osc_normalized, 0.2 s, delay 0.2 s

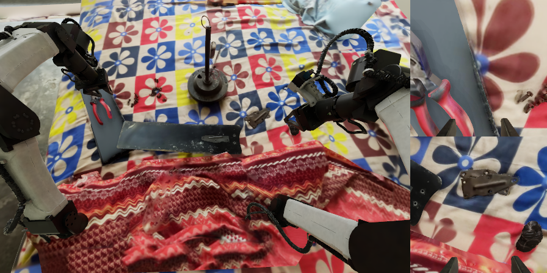R 288 -370 161, 35 22 -91, 50 -87 -1, 48. L 467 306 65, 4 -1 -100, 26 -97 2, 40. Camera 60 -72 577, 37 -3 -93, -4 -100 2

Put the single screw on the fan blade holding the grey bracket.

[0.000, 0.000, 0.000, 0.000, 0.000, 0.000, -0.03, 0.013, -0.095, -0.008, -0.002, 0.003, -0.175, 0.57]
